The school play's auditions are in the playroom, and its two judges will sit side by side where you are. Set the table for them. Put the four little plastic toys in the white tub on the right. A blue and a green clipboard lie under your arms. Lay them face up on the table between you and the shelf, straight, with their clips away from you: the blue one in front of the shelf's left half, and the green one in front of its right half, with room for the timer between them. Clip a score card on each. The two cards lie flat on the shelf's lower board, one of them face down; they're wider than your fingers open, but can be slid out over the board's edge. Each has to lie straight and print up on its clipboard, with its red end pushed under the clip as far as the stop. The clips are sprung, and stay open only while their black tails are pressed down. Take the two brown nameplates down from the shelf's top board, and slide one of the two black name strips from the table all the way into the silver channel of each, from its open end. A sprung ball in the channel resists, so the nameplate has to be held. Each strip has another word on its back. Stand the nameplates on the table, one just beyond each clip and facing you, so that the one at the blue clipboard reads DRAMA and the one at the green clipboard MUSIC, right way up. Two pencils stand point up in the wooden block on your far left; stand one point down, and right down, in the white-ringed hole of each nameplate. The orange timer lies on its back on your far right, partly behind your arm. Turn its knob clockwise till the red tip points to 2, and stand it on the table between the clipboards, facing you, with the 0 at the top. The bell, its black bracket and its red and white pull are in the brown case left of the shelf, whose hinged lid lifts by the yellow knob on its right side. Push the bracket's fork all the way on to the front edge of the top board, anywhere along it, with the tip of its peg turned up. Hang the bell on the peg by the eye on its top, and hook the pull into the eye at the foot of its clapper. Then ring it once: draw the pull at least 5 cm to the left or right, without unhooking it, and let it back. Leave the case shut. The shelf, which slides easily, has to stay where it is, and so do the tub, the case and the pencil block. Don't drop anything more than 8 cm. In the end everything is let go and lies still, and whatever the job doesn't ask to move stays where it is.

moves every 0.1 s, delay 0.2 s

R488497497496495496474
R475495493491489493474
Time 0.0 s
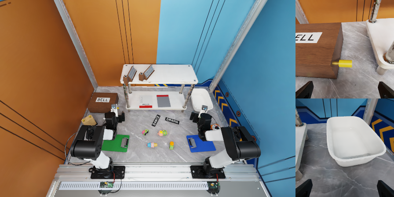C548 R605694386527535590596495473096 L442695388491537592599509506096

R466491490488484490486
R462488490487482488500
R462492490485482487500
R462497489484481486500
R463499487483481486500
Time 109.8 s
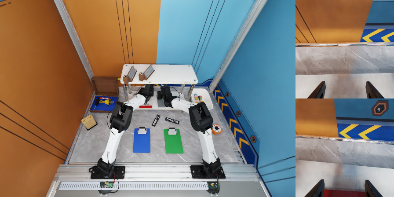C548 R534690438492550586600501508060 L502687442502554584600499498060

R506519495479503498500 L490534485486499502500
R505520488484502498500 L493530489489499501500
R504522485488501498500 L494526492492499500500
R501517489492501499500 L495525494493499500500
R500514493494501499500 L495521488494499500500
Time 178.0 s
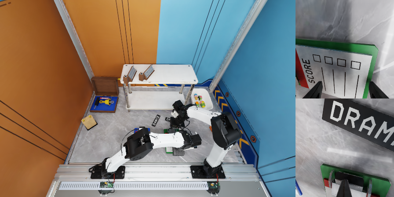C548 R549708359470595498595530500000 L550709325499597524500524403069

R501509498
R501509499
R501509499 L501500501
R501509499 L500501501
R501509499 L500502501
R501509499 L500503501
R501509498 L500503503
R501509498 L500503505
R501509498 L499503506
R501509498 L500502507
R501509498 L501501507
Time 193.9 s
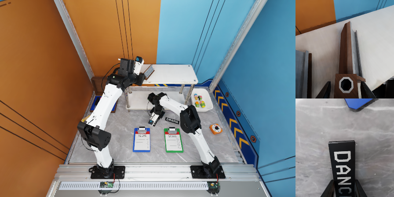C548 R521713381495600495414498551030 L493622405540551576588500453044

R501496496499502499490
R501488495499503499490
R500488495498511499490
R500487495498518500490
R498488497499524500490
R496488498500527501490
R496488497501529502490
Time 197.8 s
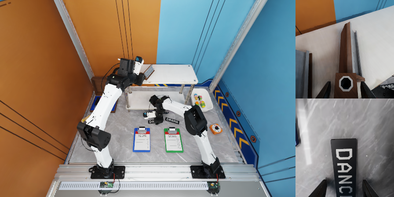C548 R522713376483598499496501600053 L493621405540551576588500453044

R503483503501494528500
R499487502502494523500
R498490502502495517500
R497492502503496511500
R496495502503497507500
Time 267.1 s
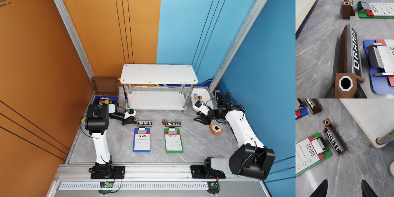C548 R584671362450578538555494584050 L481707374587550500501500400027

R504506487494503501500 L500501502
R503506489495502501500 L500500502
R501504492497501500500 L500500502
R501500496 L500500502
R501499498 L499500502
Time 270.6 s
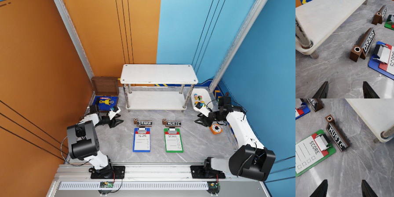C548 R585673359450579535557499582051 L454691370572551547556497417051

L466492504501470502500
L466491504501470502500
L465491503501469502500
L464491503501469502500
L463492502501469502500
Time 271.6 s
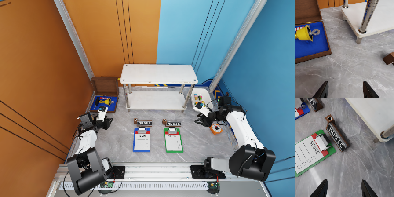C548 R585673359450579535557499582051 L434686368529554579595496468051

L458489499502467503500
L458489498502467503500
L459489497503467503500
L459488496503467504500
L460486496504467504500
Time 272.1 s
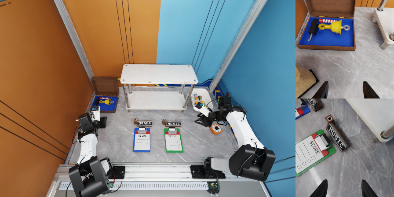C548 R585673359450579535557499582051 L422684367500557582600496503051

L461484497504469504500
L464483498505471504500
L468480499505475505500
L475481501506481505500
L477482501505484504500
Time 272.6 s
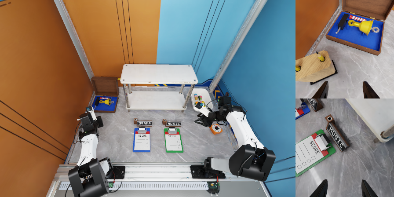C548 R585673359450579535557499582051 L412684365473560576594498535051

L479485501505485504500
L480484502505486504500
L481483501505486504500
L481483501505486504500
L482483501505487504500
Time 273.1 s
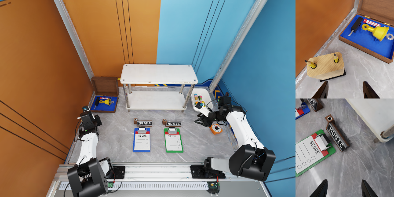C548 R585673359450579535557499582051 L407683364461560571588499548051

L485485502505490504500
L488486502504492504500
L491486503505494504500
L492486503505495504500
L492486503505496504500
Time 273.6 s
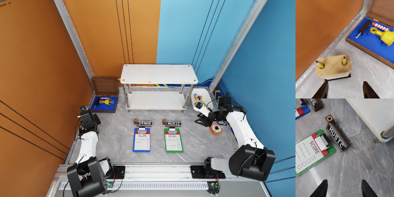C548 R585673359450579535557499582051 L404682363455559567583500556051

L492487504505496504500
L493487504505497504500
L495488504505498503500
L497491504504499502500
L499494502
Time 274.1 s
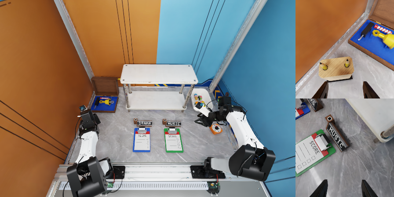C548 R585673359450579535557499582051 L402680363451557566581501559051

L500496501
hold
hold
hold
L497503506500500500474
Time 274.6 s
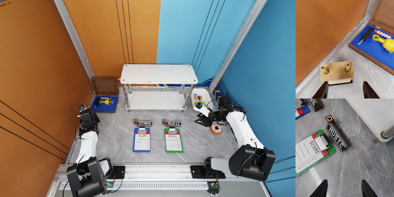C548 R585673359450579535557499582051 L402679364450555567581500559051

L493507512500500500474
L490511517499501500486
L489514517
L492510513
L493507511
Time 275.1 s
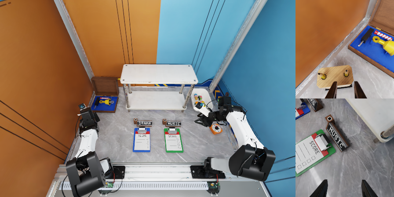C548 R585673359450579535557499582051 L400681368450556567581501559026

L494507510
L494509509
L495510507
L496510506
L496510505
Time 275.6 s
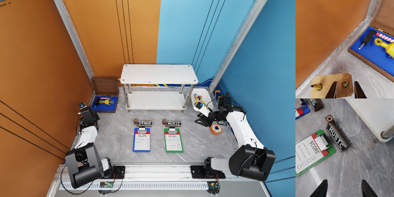C548 R585673359450579535557499582051 L398683371450555567580500560026

L496512505
L497512503
L499511502
L500509500
L500510499
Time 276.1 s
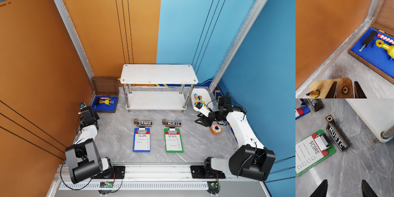C548 R585673359450579535557499582051 L397684373449554568580500560026

L500511499497502499500
L500511498497502499500
L501510498497501499500
L501508498
L501506498
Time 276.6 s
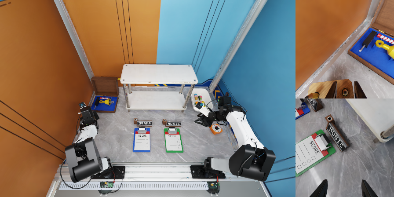C548 R585673359450579535557499582051 L396685374450554568580500559026

L501506498
L501505498
L501504498
L501503498
L500502499
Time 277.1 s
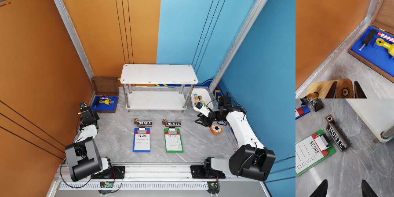C548 R585673359450579535557499582051 L396685374450555568581500559026

hold
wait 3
R500500500500500500495 L500500499500500500495
R500500500500500500495 L500500499500500500495
R500500500500500500495 L500500499500500500495
R500500500500500500495 L500499500500500500495
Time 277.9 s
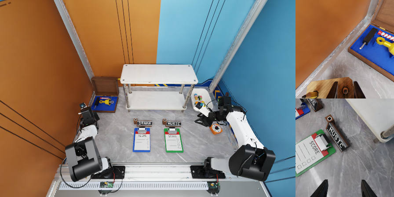C548 R585673359450579535557499582047 L397686373451555567581501559022

R500500500500500500495 L500499500500500500495
R500500500500500500495 L500499500500500500495
R500500500500500500495 L500499500500500500495
L500499500500500500495
L500499500500500500495
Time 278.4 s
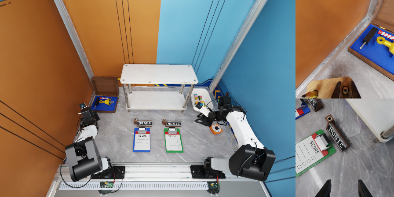C548 R585673359450579535557499582038 L397686373451555567581501559013

L500499500500500500495
L500499500500500500495
L500499500500500500495
L500499500500500500495
L500499500500500500495
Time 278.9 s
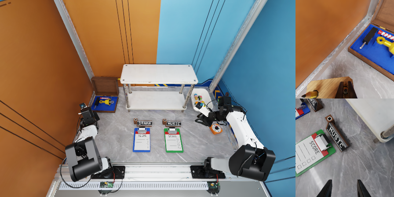C548 R585673359450579535557499582037 L397686373451555567581501559007

R487494499499503507500 L500489500500500500509
R474488497498506515500 L500480500
R463482496497508521500 L500471500
R456479494497509525500 L500463501
R455479493495510528500 L499459502
R455479494494511529500 L500461501
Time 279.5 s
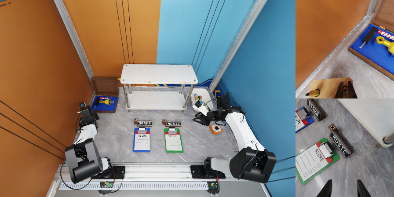C548 R577668358443573537561508579037 L397682373451557566581501559008

R456479496494511529500 L500463500
R456477497494511529500 L500463500
R457476498495512529500 L500463500
R458474500495512529500 L501463499
R460473502496513529500 L501457499
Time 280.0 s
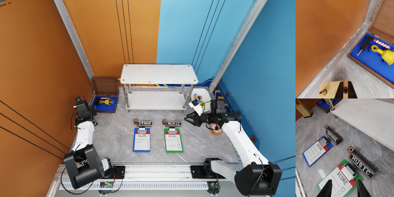C548 R560662355427555541564532570037 L397670373451556566581501559008

R462472504496513529500 L502451498
R475477507498512521500 L502461498
R476476509499513521500 L511471497500501496500
R474474509499514522500 L520482495498501491500
R467474505498514525500 L532486495496502484500
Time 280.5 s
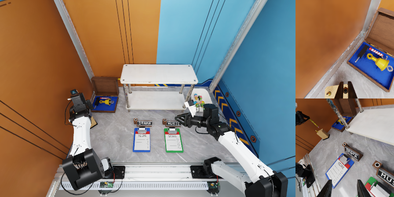C548 R546656353418536545558555560037 L396655374451555567581501559008

R466470506498515527500 L542487496497502479500
R468466509499517529500 L549494495495503474500
R470465510499518530500 L551501494494502472500
R471466512498519530500 L551504493492502471500
R473466511498520530500 L552505493492502470500
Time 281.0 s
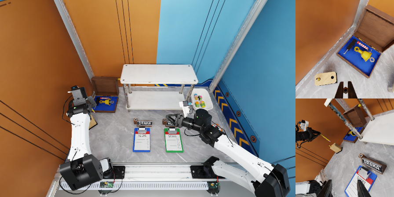C548 R530650350415520549547571553037 L408649373464564567582487556008

R474464511498520531500 L552503493492502470500
R476464510499520532500 L552501493492502470500
R490469511500517526500 L553499493492502471500
R502470511502514519500 L553498493492502471500
R512470510503510515500 L554498493492502471500
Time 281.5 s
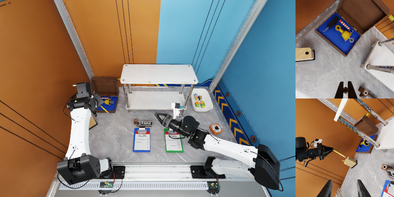C548 R513646349420501561532586540037 L428648371492578562575463555008

R511475507504507511500 L553497493492501470500
R508480504503505509500 L554496493492502470500
R507482503503504507500 L553495494492502470500
R506486502503503506500 L554493494493502471500
R504490501502502504500 L554492495493502471500
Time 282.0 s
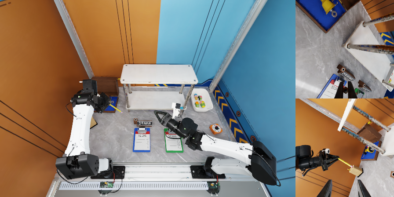C548 R514641352425494566528588539037 L444647370518580557563446556008

R503493499 L554491495493502471500
R501498499 L553491496493502470500
L553491497493502470500
R499503500 L554492497493503470500
R499504500 L551491497494503472500
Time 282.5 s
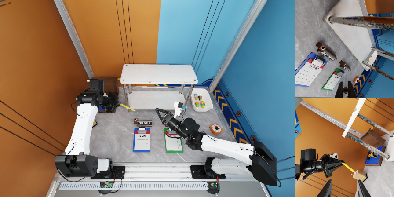C548 R516637352428488568524588541037 L464645368547573550543432560008

R499504499 L545489497495502474500
R498504499 L538487497497502478500
R499504500 L526486497499501484500
R499504500 L522486497500501486500
R499504500 L520488497500501487500
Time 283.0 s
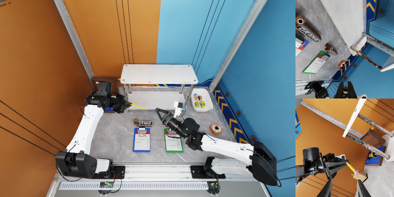C548 R516637352428488568524588541037 L479645367566562543525428564008

R499504500 L520491496499502488500
R500504500 L519491497499503489500
R500503500 L517491497500503490500
R500503500 L516492496500502491500
R500503500 L516493495499502491500
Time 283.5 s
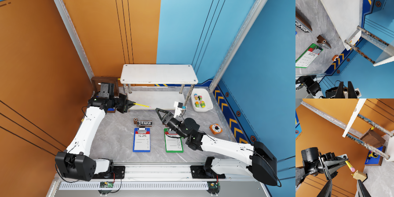C548 R516637352427489568524588540037 L484643368572555543517426565008

L516492495500502492500
L512491496501502493500
L509492496501502495500
L507493496501502496500
L506494496501502497500
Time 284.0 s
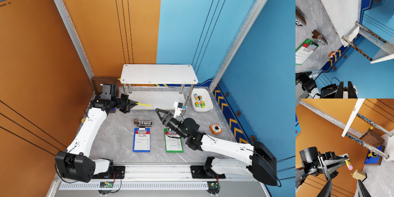C548 R516638352427489568525588540037 L487643368575551542513426566008

L506495495501503497500
L506495495501503497500
L505496496500502497500
L503497497
L501498498
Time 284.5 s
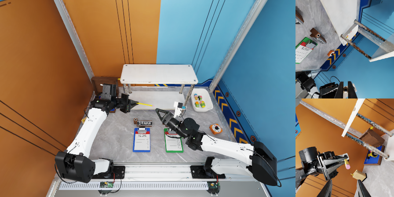C548 R516638352427489568525588540037 L489641367577549541512426566008

L500500499
hold
hold
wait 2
R493498505 L500501501500500501490
R487497511
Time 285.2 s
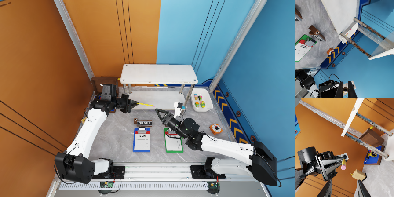C548 R516638352427490568525588540037 L489641366577548541512426566008

R482495515 L500500501500500501494
R482486514 L500500501500500501494
R486480512504500504500 L500500501500500501494
R491479508504500504500
R492481507504499504500
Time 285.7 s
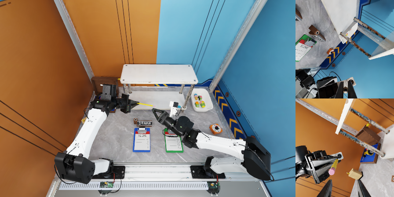C548 R511642356427495568528588537037 L489641366578548541512426566007

R492482507503499504500
R491482508503499504500
R491483508503499503500
R491482508503499503500
R492483507503500503500
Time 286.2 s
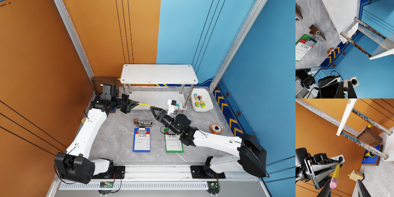C548 R508641358427494568528588538037 L489641366577548541512426566007

R493485505503500503500
R495487503503500503500
R497486502503500503500
R497485502503500503500
R497485502503500503500
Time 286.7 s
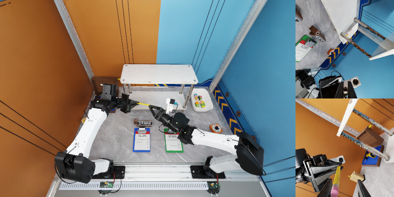C548 R506640359427494568528588538037 L489641366577549541512426566007

R497485502503500503500
R498487501503500503500
R499492501
R499497500
hold
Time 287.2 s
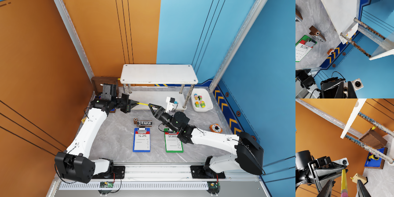C548 R506636360427490568525588540037 L489641367577549541512426566007

hold
R500500500500500500462
R500501500500500500462
R500501500499500500484
R500500500500499500493
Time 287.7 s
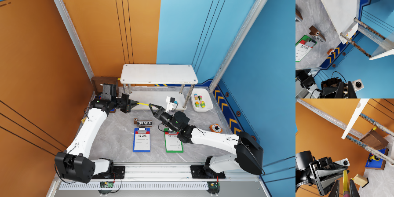C548 R506636360428489568525588540008 L489641367577549541512426566007

R500500500500499500493
R500500499500499500493
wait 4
L500501500500500500532
L500501500500500500532
L500501500500500500523
L499501499
R502500502 L494497496
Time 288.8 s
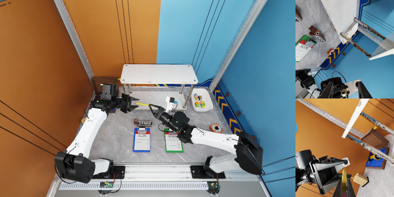C548 R505636360426489567525588541007 L489641367577549541512426566037

R502500502 L488494493
R502500502 L477487487
R502500502 L468479481
R502500501 L464485479503501506500
R501500501 L465496478504502511500
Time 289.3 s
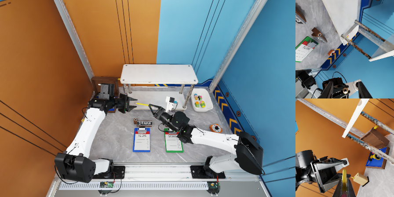C548 R505636359426489567525588541007 L484640366576550542512426567038

L466510479504503518500
L462519483503502522500
L471516487503501518500
L469517489503501520500
L465519490504500522500
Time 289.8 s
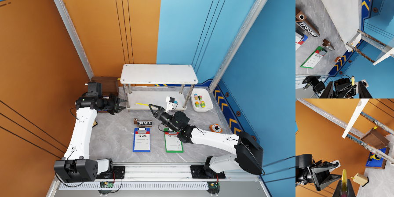C548 R505636360426489567525588541007 L470640363566559546523426563038

L470514491504499518500
R504502499499498492493 L467516491504499520500
R508503498498496485493 L465519490504499522500
R508501497498496485493 L470518491502499519500
R506501495499494482493 L466522491502498520500
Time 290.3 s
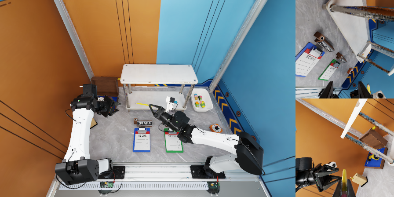C548 R506637360427492568528587540007 L459645362551570550539430560038

R504510494498492477493 L463523492503498522500
R502515495497493479493 L468520492502498518500
R504517495497492477493 L466518495504498521500
R506518494497491476493 L462518497505499523500
R505515495497493480493 L468516497505499519500
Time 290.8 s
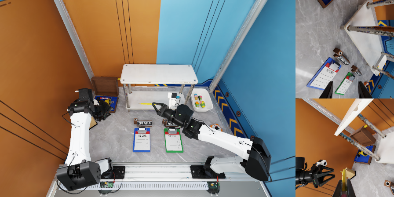C548 R510636361425507565543581540007 L447653359533579553552439559038

R507514495498492479493 L464515497505498521500
R508517495497491476493 L461516498506498523500
R507514496498492480493 L467513498505498520500
R507517498497492479493 L463514498505498521500
R507527498495491475493 L460514500506498524500
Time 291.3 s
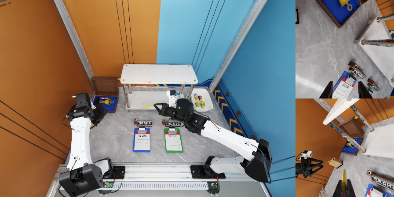C548 R514638362425527561558570541007 L435660358513582556564450558038

R506526499495493479493 L466512499505498520500
R508527500495492477493 L464512499506498522500
R511529500495491476493 L459511501507498524500
R508524500496493480493 L465510500506498520500
R511526501496492478493 L462510501506498522500
